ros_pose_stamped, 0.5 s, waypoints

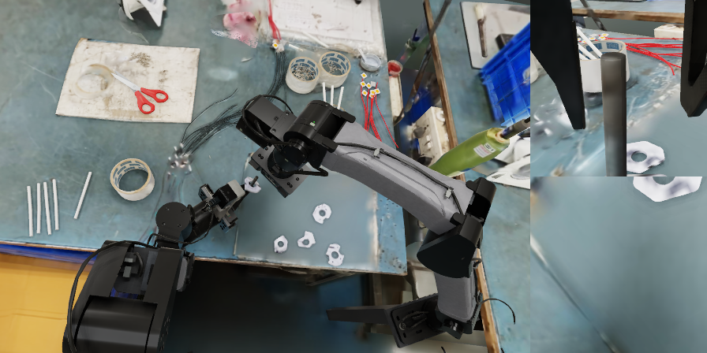R 365 -11 118, 18 2 -98, -82 -54 -16, 53. L 356 45 92, 39 -92 -5, -92 -38 -13, 7. Camera 128 152 744, 35 -22 -91, -26 -96 13
right_pose: {position: {x: 0.3654, y: -0.0113, z: 0.1180}, orientation: {x: -0.875, y: 0.476, z: -0.075, w: 0.050}}
right_gripper: {position: 0.0526}
left_pose: {position: {x: 0.3556, y: 0.0446, z: 0.0919}, orientation: {x: 0.576, y: -0.441, z: 0.598, w: 0.341}}
left_gripper: {position: 0.0066}

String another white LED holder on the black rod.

right_pose: {position: {x: 0.3245, y: -0.0318, z: 0.1334}, orientation: {x: -0.930, y: 0.348, z: -0.073, w: 0.091}}
right_gripper: {position: 0.0528}
left_gripper: {position: 0.0000}
